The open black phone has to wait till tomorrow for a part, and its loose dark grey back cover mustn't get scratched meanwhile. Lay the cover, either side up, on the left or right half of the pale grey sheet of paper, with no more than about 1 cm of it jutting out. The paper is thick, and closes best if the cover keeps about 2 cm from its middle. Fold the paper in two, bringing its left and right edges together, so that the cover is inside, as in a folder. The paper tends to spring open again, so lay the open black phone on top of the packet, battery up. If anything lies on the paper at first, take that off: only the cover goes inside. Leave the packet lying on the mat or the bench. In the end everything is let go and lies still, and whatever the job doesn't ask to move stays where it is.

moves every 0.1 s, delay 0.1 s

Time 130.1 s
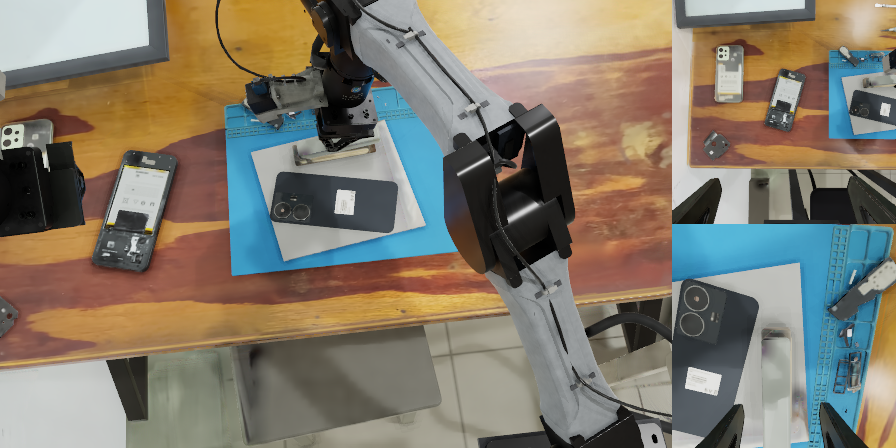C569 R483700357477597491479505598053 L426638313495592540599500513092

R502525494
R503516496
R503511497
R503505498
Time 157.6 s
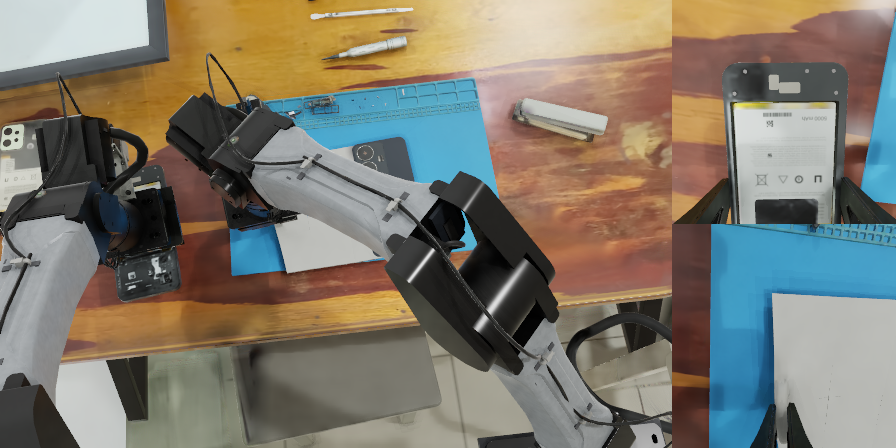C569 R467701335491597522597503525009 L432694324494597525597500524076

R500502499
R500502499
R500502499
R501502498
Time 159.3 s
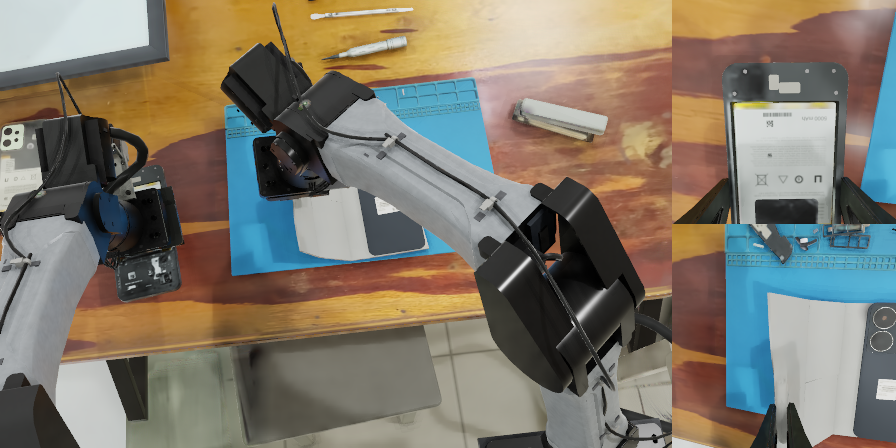C569 R478685339472594520595524521009 L432694324494597525597500524076

R538490505496495511492 L508500502
R539495505497495511492 L515501504
R539503504497494511492 L530502508
R538509504497494510492 L540502512500497500490
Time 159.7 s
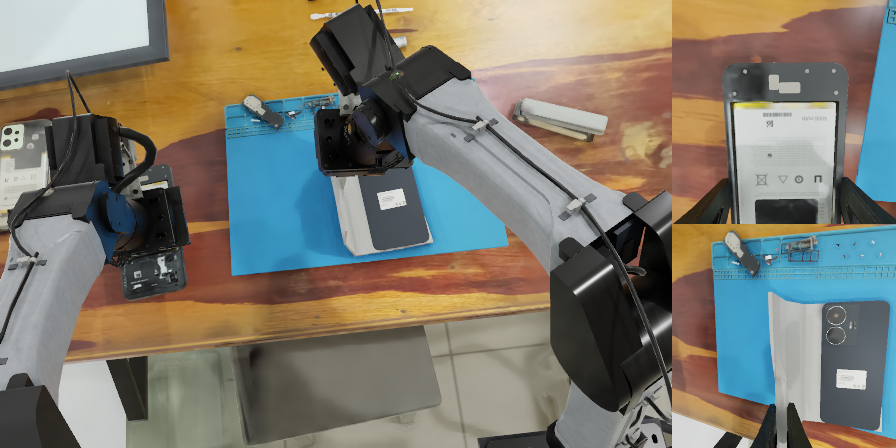C569 R494682342461590518592535518009 L436694325495597525598500521076

R536515504497494511492 L546502514500495500490
R534520504497494511492 L546502514500493500490
R531525502498493512492 L544502513500492500490
R528529501498493512492 L543503512499491501490
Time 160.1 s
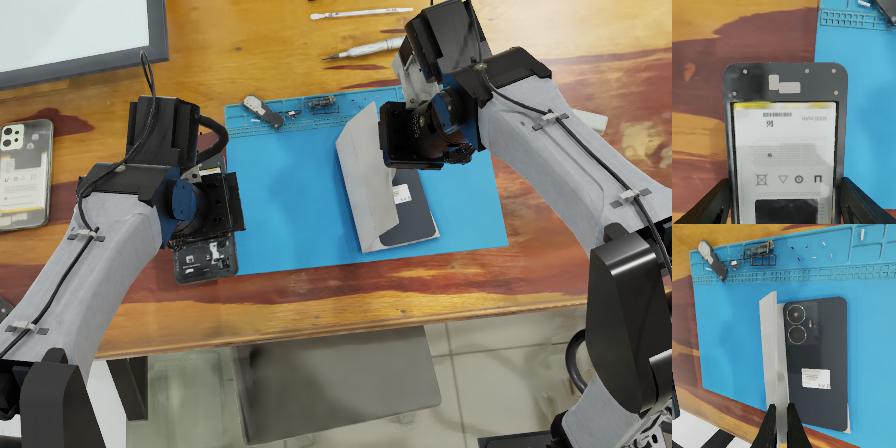C569 R508688345452586516587545517009 L454695331496597524598499519076

R521535499497493513492 L543503512499491501490
R515540499497494513492 L543503513499492501490
R507541496495494511492 L533502510500492501490
R502540493494494509492 L524502507500492501490
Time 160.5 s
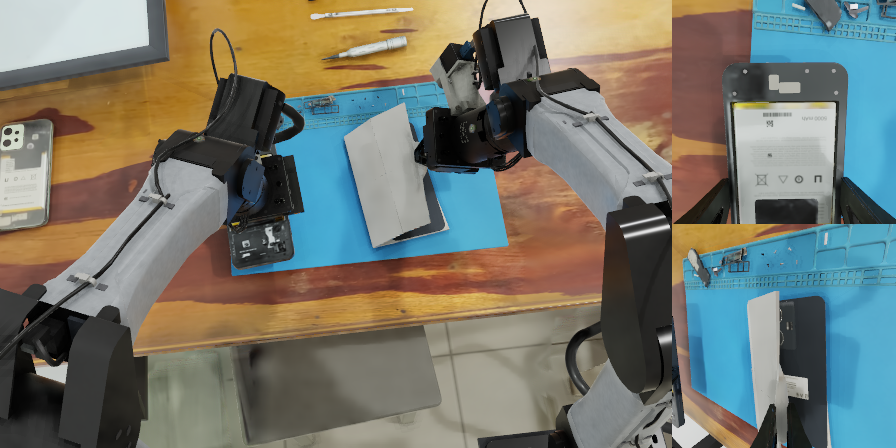C569 R516697347442580517581555519009 L469696335496597523598499522076

R498527493495495506492 L510501503500493502490
R497518493496496504492 L502501501500495502490
R497513494496496503492 L498501500500496502490
R498513495496497502492 L497501499500497502490
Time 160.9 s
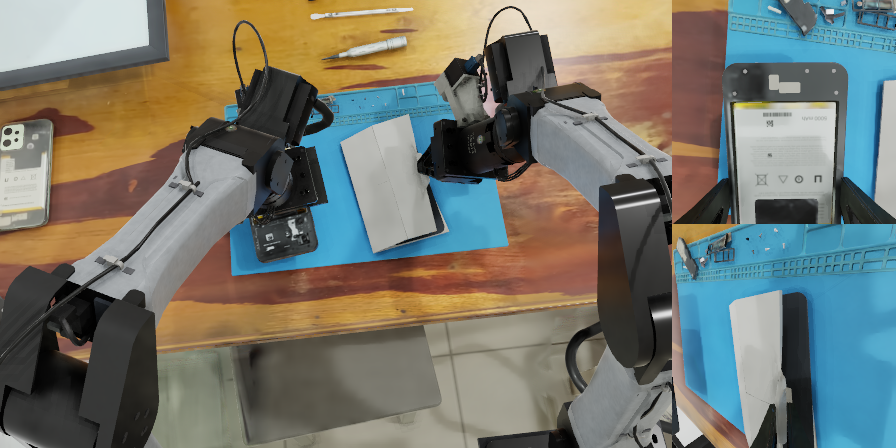C569 R516701347438577515578559520009 L472696336496597523597499525076

R498513495496497502492 L498501499500497502490
R499513496496498501492 L498501499500497502490
R499511496497498501492 L498501499
R500507498
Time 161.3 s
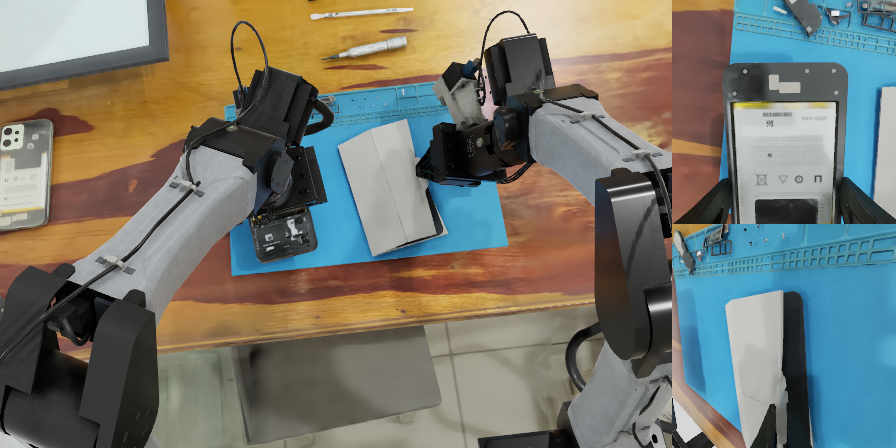C569 R515703346437577512577560520009 L472696336494597522596500527076

R500503499
hold
hold
hold
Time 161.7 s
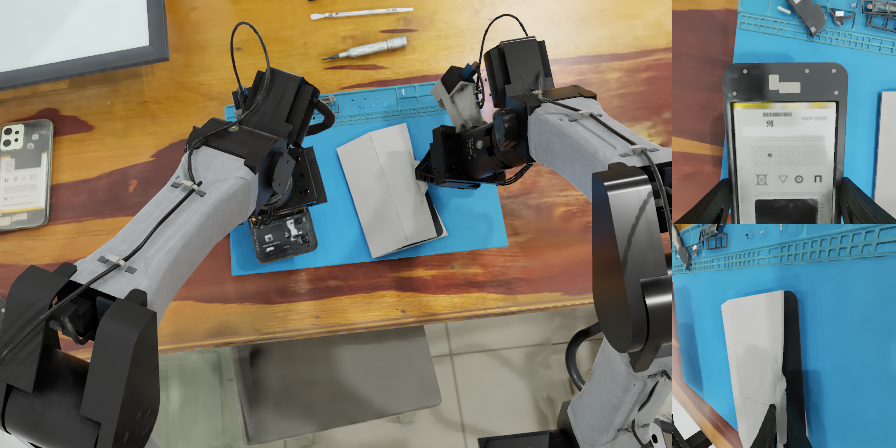C569 R515704346437577511577561520009 L472696336493597522596500528076

hold
L507500501500501501490
L514501501
R500500500500500500516 L530501504500500503490
R500500500500500500516 L541501505499499504490
R507497501500500499512 L550501508500498505490
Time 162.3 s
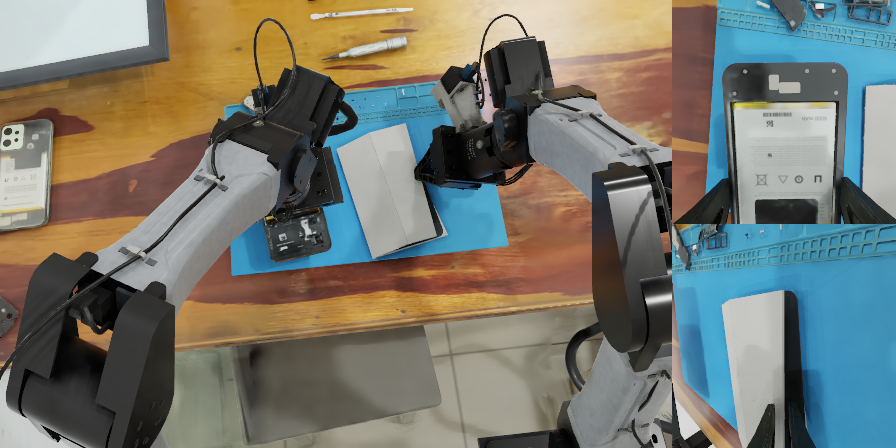C569 R515704346437577511577561520023 L481697337490597521597504525076

R513495503 L552501508501497505490
R527485508501500497507 L551500510501496505490
R537475515504499496506 L550500510502495505490
R546464523508497491516 L545503510502495505490
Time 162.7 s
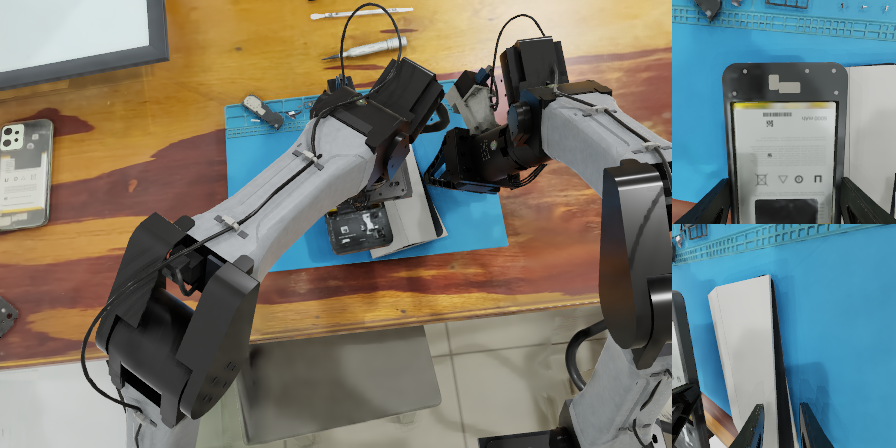C569 R523702345439579507579560515029 L500698339484597519597511524076

R552459525510495487514 L541506509502496504490
R553458525512494483520 L524514507502496503490
R554460524512494481513 L511520506502496501490
R543470519510494483511 L499518504501497502490
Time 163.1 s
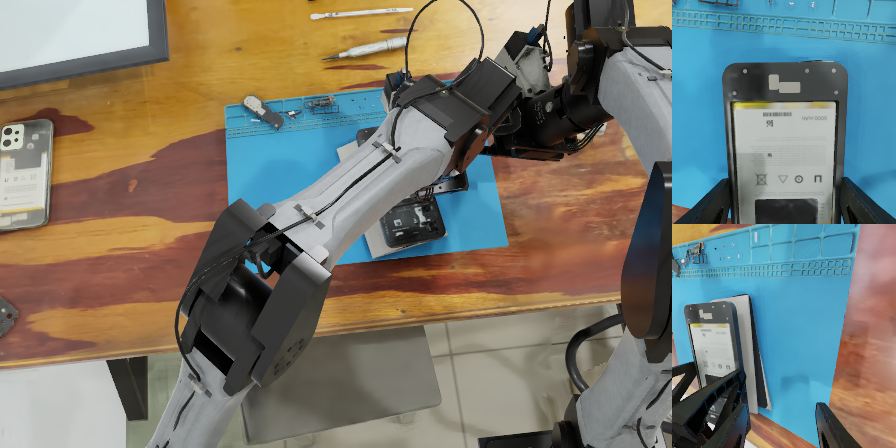C569 R539690350447584509584551519055 L512702341481596518596514525076

R533478516508495486505 L497515504
R520489510505497490500 L496510503
R512495506503498493500 L496508501
R507496505502499495500 L495508499
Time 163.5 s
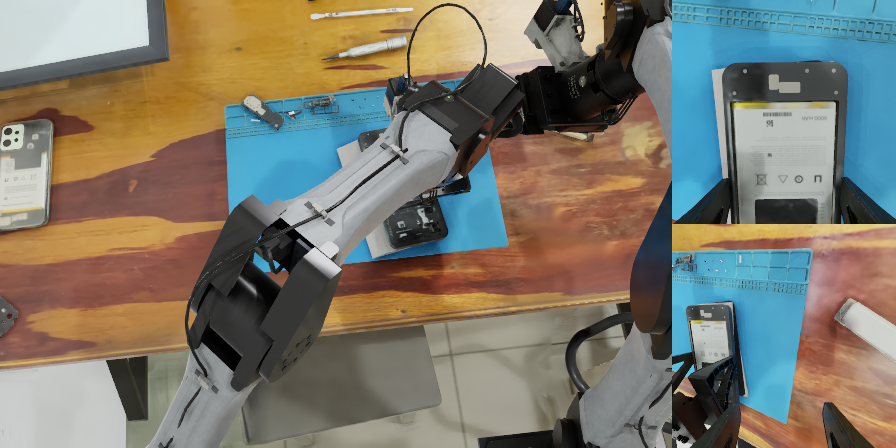C569 R545685353454588512587542525060 L513703342481596519595514527076

R506496505502500496500 L495508499
R505495505502500496500 L495508499
R505495505502500496500 L495508499
R504496504502500497500 L494508498
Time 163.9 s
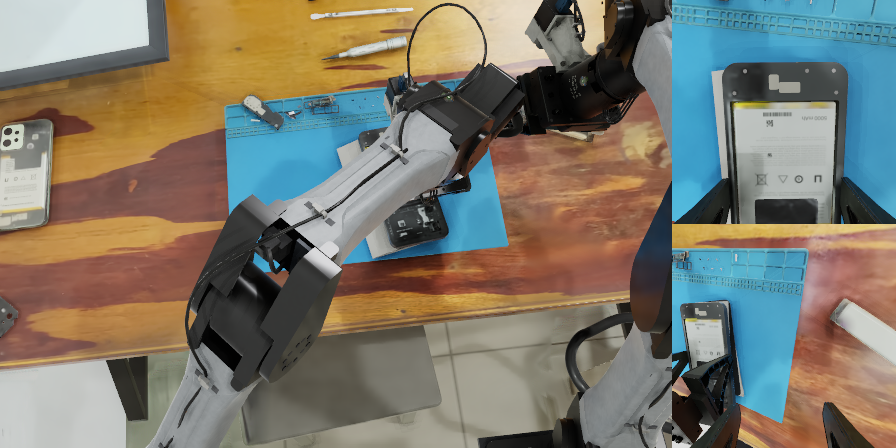C569 R546685354456589513588540526060 L513704342481596520595513527076

R502497502 L495506498
L497503500
L498501501
hold
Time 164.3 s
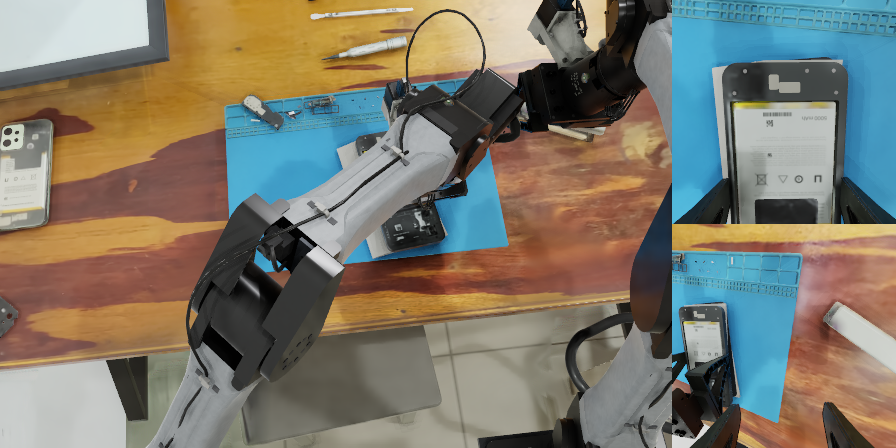C569 R547684354458590513589538526060 L512705342479596519595515527076

hold
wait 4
L500500500500500500514
L500500499500500499514
L500500499500500499510
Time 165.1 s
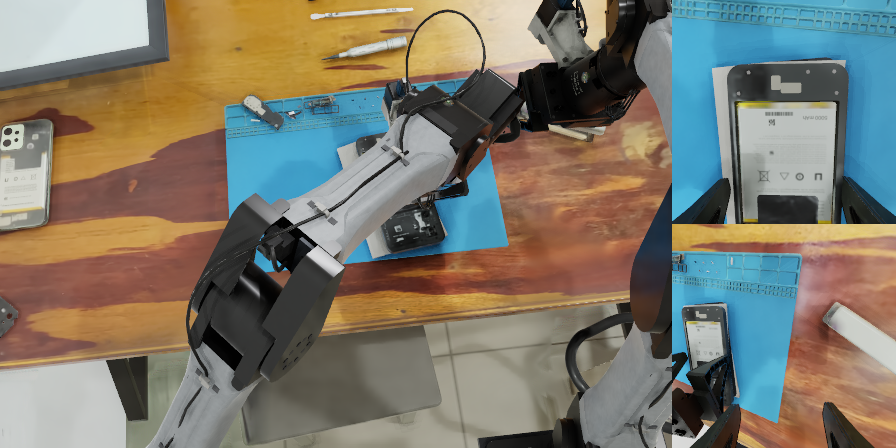C569 R547684354458590514589538526060 L512706342479596520595515527089

hold
L501498499
L502497500
L502490500501500498500
L503483500503500498500
L504467501506501496500
L504451502508501495500
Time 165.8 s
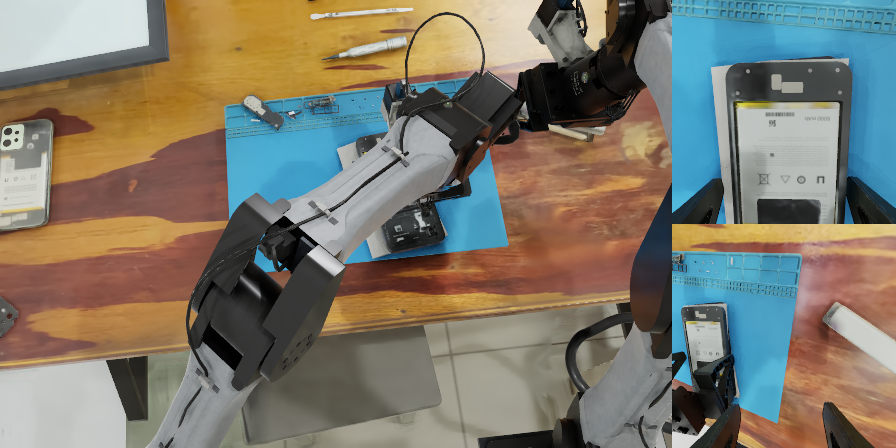C569 R547684354458590514589538526060 L511706342479596520595515527089

L501439501510501494500
L500435501512501494500
L484443493510501494500
L467454483507502496500
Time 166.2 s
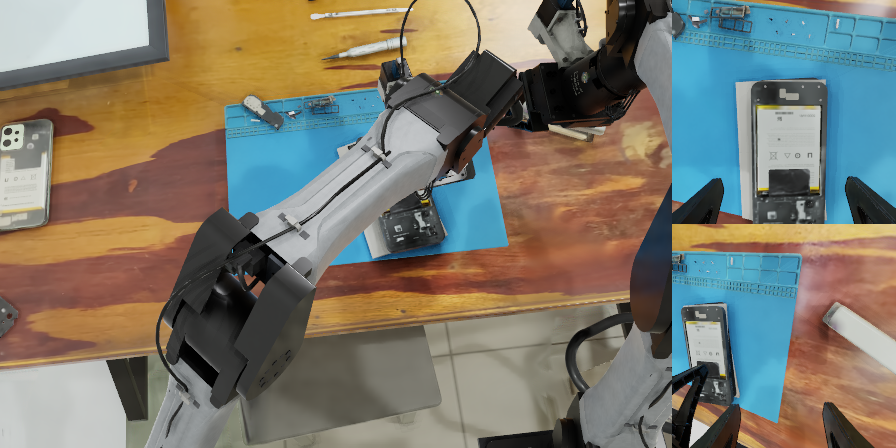C569 R547684354458590514589538526060 L510690341485595529596507528089

L452464476504502497500
L445468476503502497500
L442472477502501497500
L446474477502502496500
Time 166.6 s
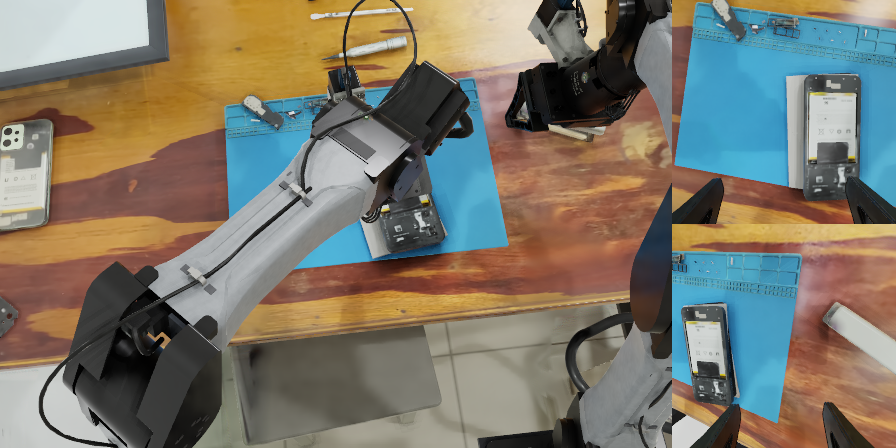C569 R547684354458590514589538526060 L493680332487594532596504529089

L462480483501503497500
L474485488500504497500
L489493493500504498500
L495497495499503499500
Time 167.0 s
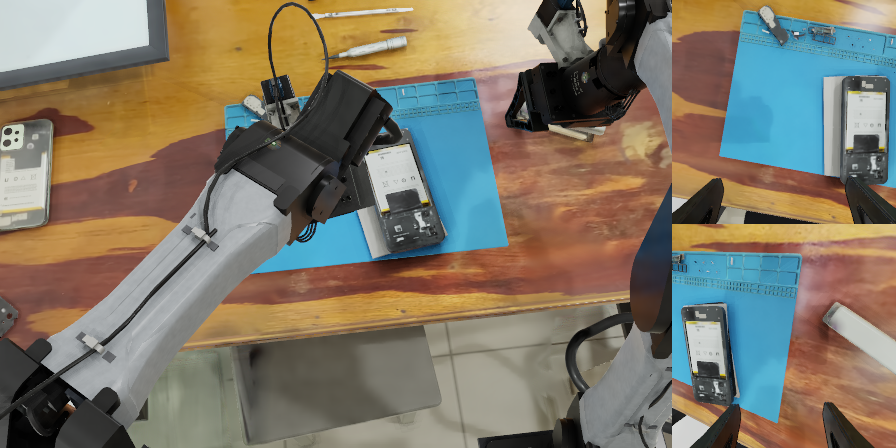C569 R547684354458590514589538526060 L482676327489594533596502529089

L499496498
L500495499
L500495499
L500495499
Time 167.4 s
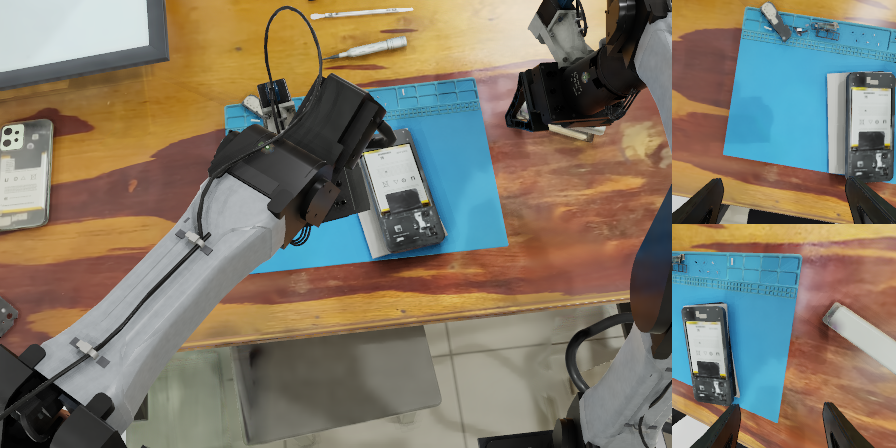C569 R547684354458590514589538526060 L482676327489594532596502528089

L499495500
L499496500
L499497500
hold
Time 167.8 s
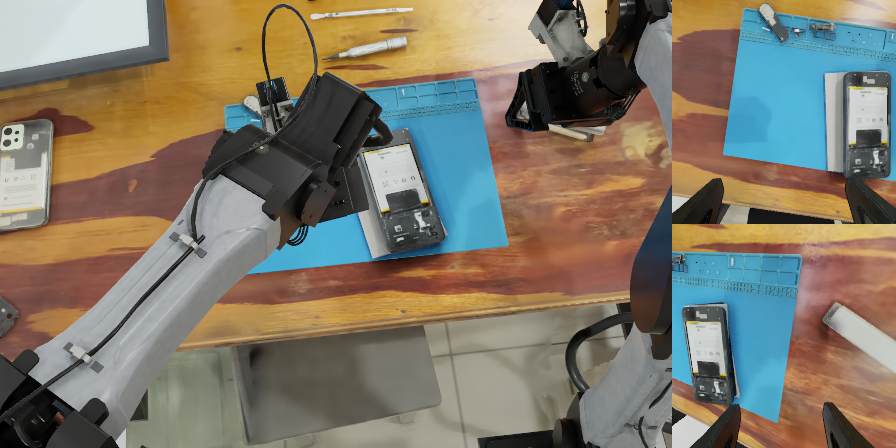C569 R547684354458590514589538526060 L482675327490594533596501527089

hold
hold
hold
hold
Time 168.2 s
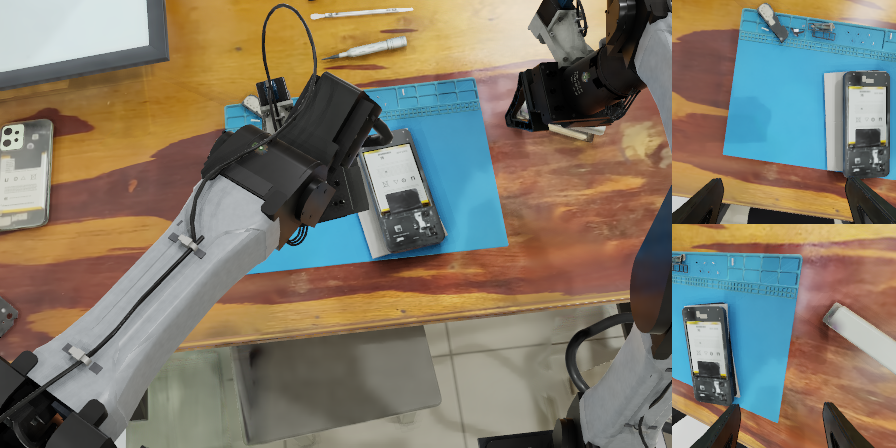C569 R547684354458590514589538526060 L482675327490594533596501527089

hold
hold
hold
hold
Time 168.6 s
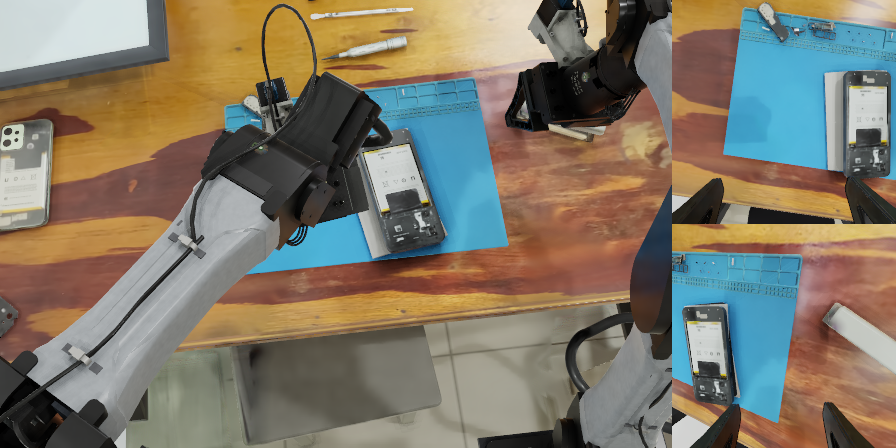C569 R547684354458590514589538526060 L482675327490594533596501527089

hold
hold
hold
hold
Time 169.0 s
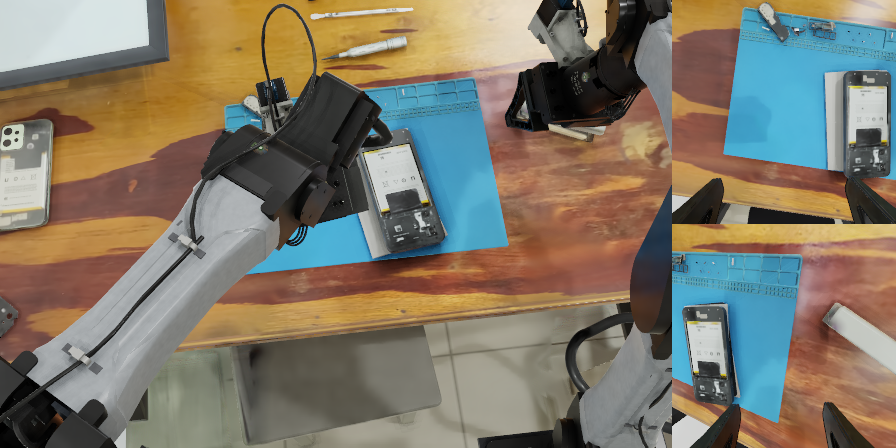C569 R547684354458590514589538526060 L482675326490594533596501527089

done
